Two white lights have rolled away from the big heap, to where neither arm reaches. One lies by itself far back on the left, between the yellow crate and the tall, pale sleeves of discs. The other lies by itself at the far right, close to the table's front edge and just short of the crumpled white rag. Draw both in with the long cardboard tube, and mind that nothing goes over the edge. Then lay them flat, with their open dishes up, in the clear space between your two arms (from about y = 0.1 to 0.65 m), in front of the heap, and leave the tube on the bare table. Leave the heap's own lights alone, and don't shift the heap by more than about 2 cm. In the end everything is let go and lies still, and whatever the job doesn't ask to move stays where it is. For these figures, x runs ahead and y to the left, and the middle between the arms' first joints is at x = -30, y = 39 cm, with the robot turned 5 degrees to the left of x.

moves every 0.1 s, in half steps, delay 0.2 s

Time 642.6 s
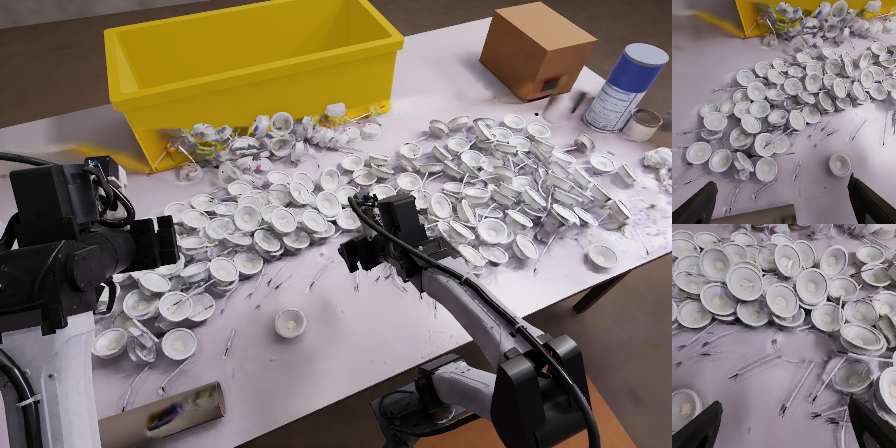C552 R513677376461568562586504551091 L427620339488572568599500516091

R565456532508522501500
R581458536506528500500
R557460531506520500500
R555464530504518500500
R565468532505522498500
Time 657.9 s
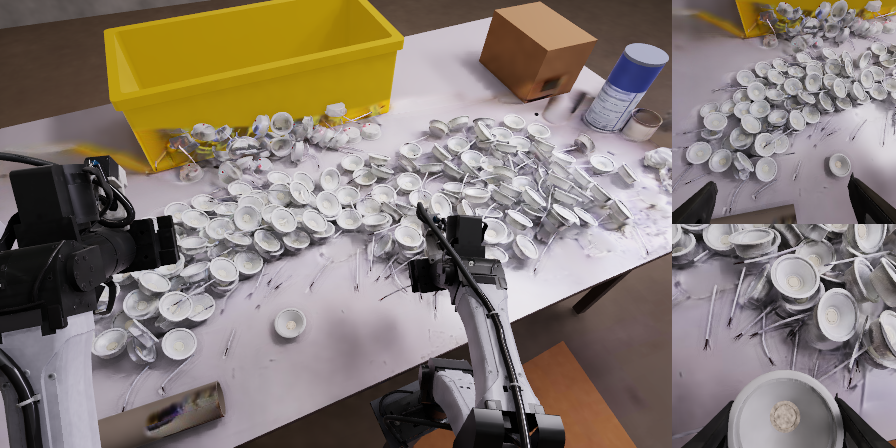C552 R548685361491583554598499518069 L427620339488572568599500517091

R443514493495492502490
R446518496497494501490
R437524497497490501490
R432528493497488501490
R436538492496490500490
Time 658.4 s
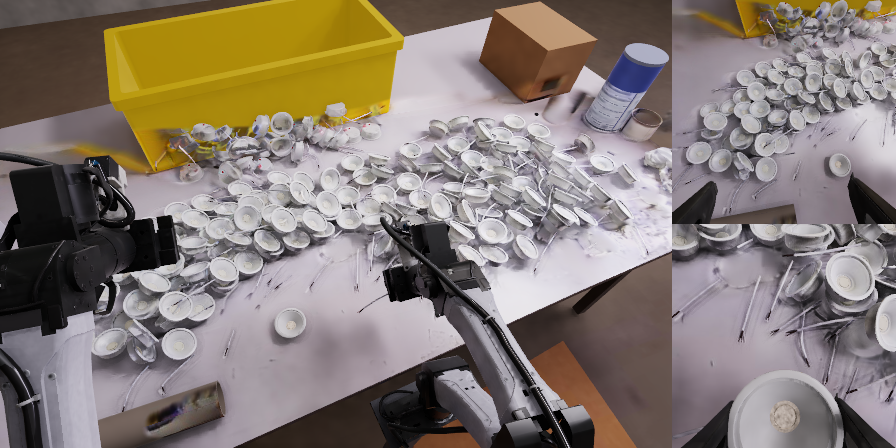C552 R533687358483584552595500532069 L427620339488572568599500517091

R438546493494492498490
R443560493494494498490
R449566493494496498490
R456572492494498498490
R459574490494498498490
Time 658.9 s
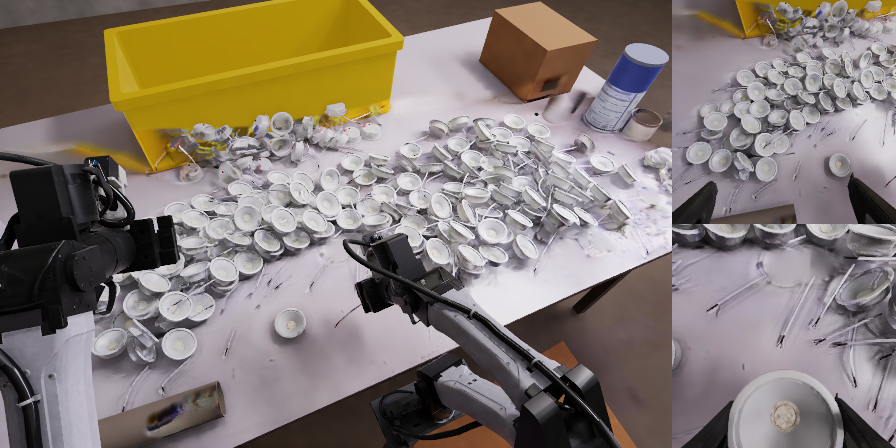C552 R519695357476583550590500543069 L427620339488572568599500517091

R461572489493498495490
R468564490493498495490
R473554492495500496490
R485538494
R488534493
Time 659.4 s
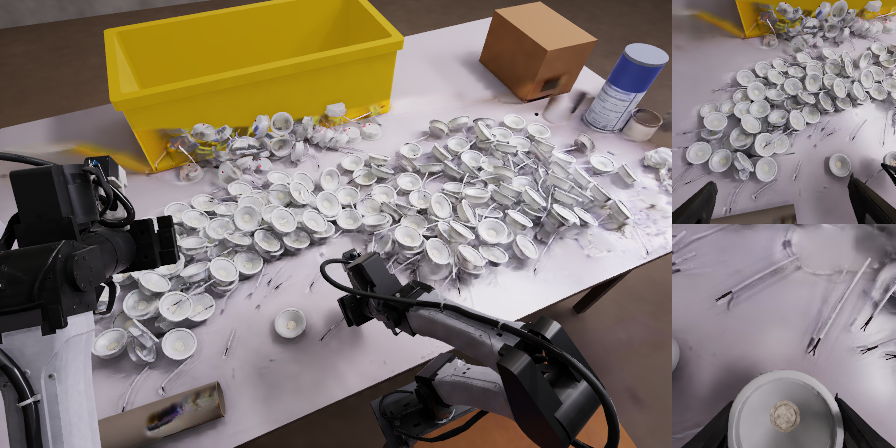C552 R511707355473584548588501548069 L427620339488572568599500517091

R486530497497500497490
R484532496
R487530495
R490528494
R490528494497500497490
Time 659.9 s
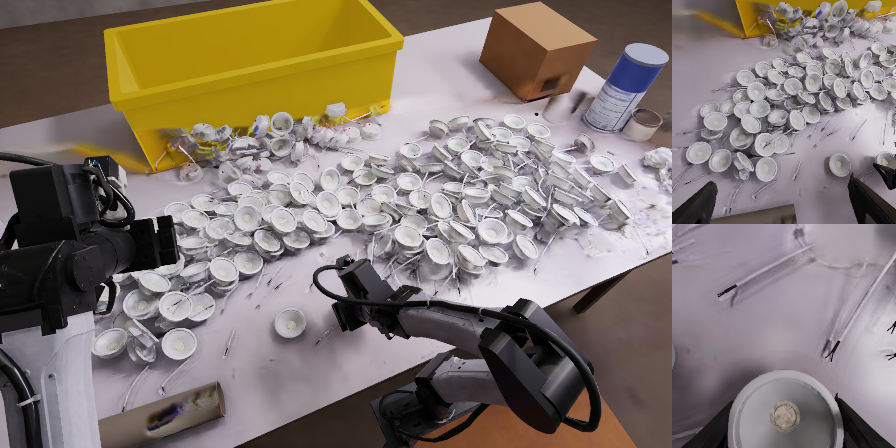C552 R508711355473584548587501548069 L427620339488572568599500517091

R490528494
R490526494
R493522495
R497516497
R497514497
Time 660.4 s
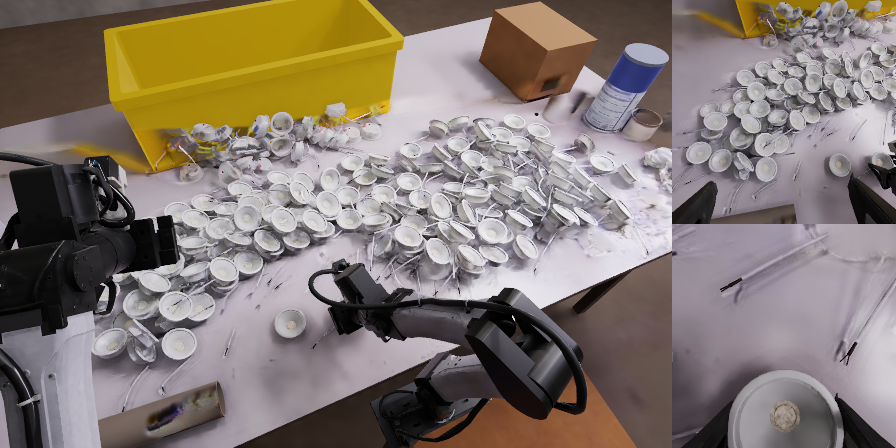C552 R506714354473584547587501549069 L427620339488572568599500517091

R497514497
R497514497
R497514497
R499510497
R501504498
hold
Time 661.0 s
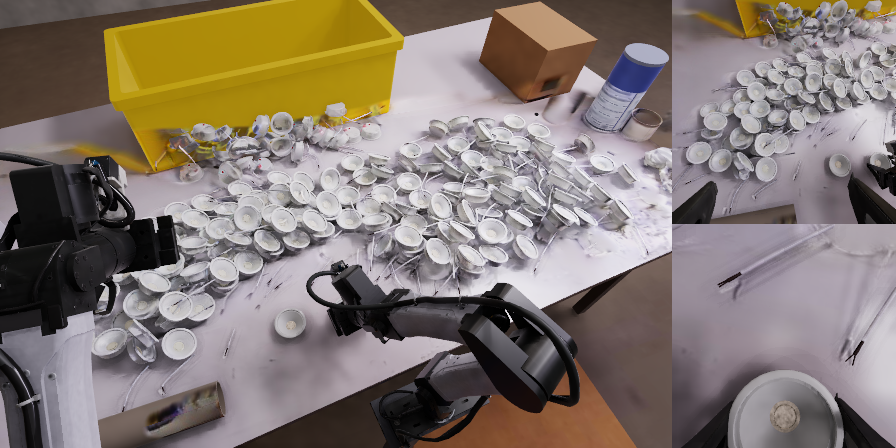C552 R506716354474585546587500549069 L427620339488572568599500517091

hold
R500500500500498500524
R500500500500498500524
R500466500500498500520
R501430498
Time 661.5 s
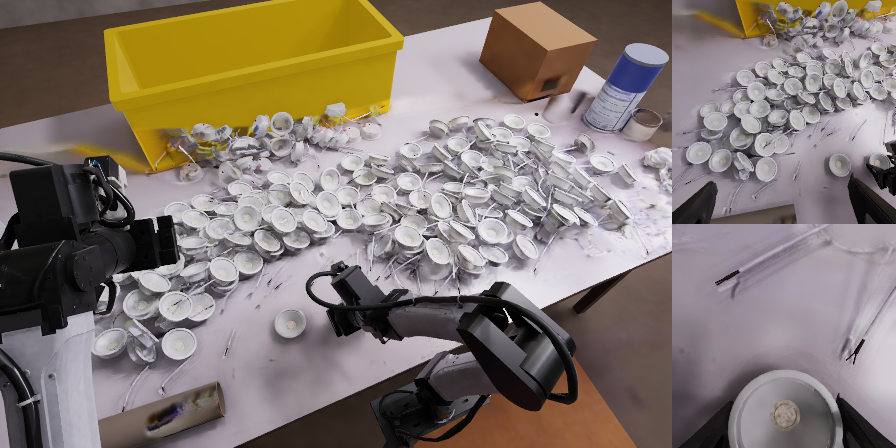C552 R506716354474585547587500548082 L427620339488572568599500517091

R490390509505498504500
R473362526512498513500
R477364521511498511500
R483370515509498510500
R484370513509498510500
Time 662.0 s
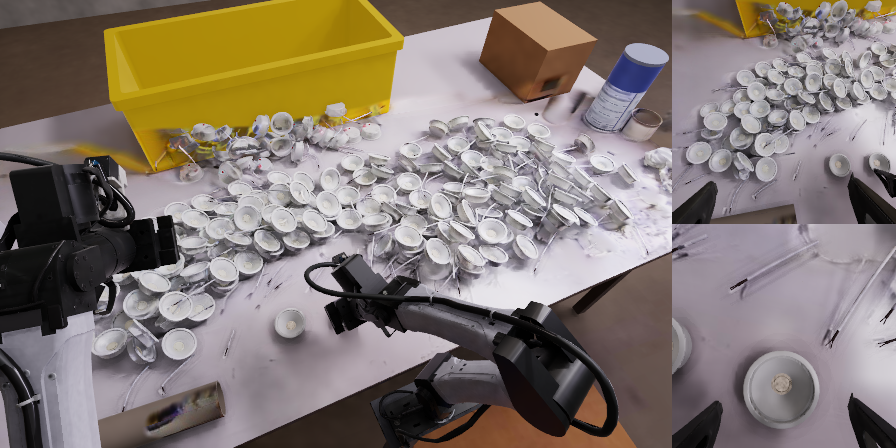C552 R508704352478587543587498548091 L427620339488572568599500517091

R486368514509498510500
R487404512508498507500
R487438510508498507500
R494468504504498506500
R497474503505498504500
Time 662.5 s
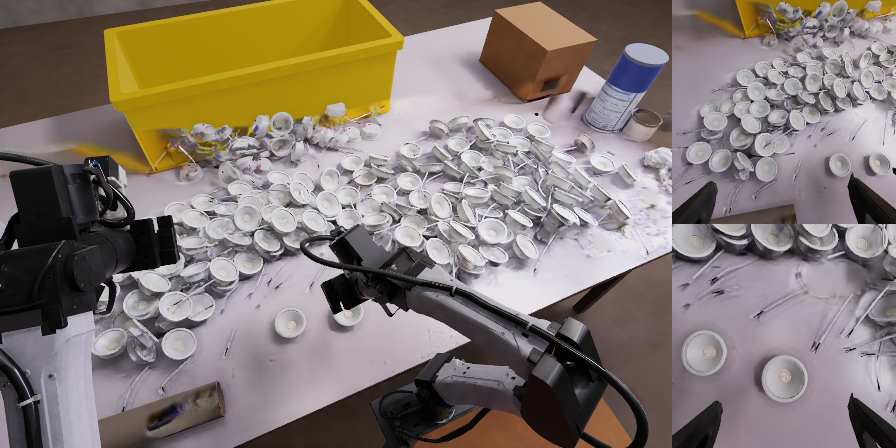C552 R506685353476586545587499548091 L427620339488572568599500517091

R496474505505498504500
R496474505505498504500
R496476505505498504500
R497484503
R500492500
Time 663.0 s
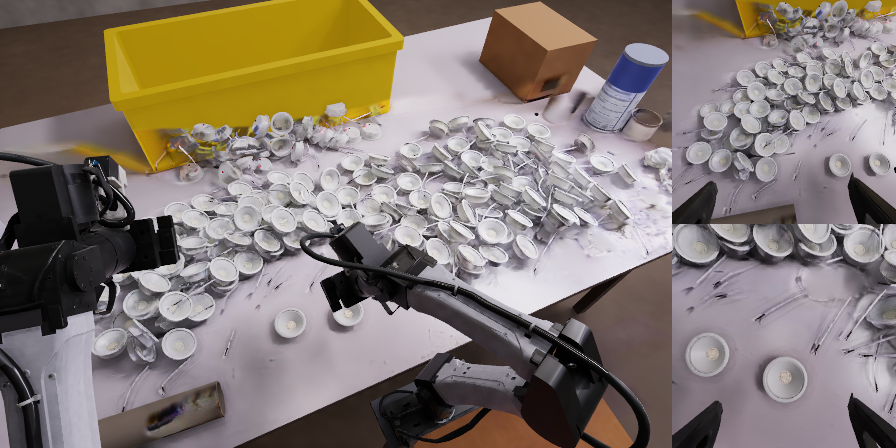C552 R506683354475585546587500549091 L427620339488572568599500517091

hold
hold
hold
hold
hold
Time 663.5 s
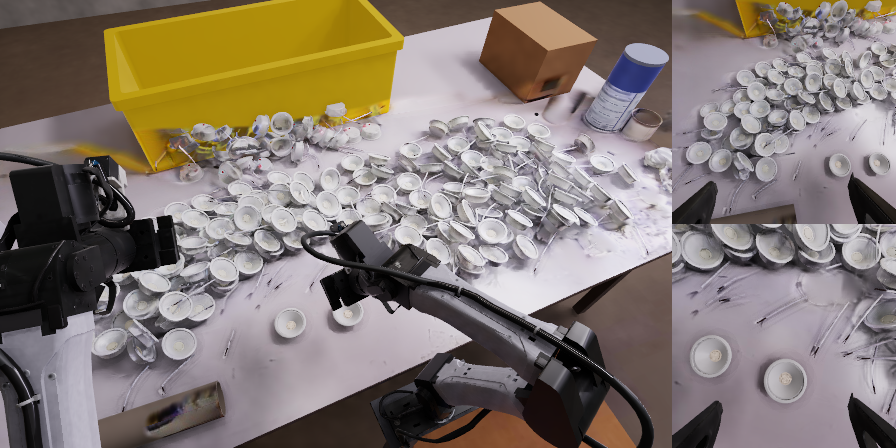C552 R506681354474585547587500549091 L427620339488572568599500517091

hold
hold
hold
hold
hold
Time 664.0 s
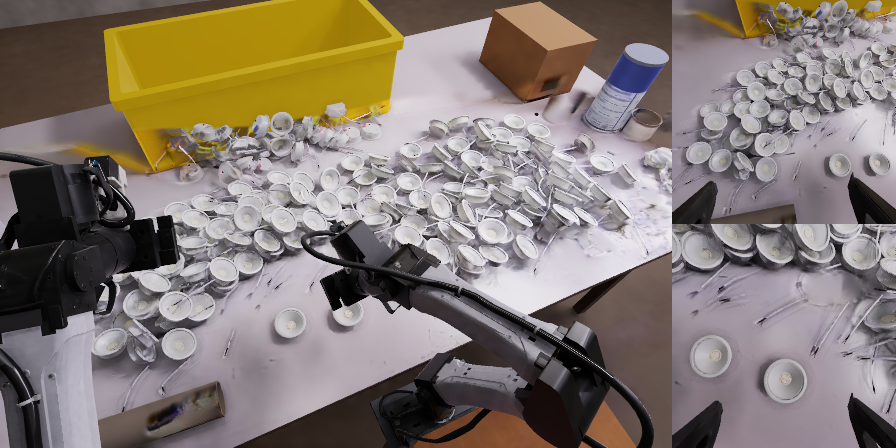C552 R506681354474585547587500549091 L427620339488572568599500517091

hold
hold
hold
hold
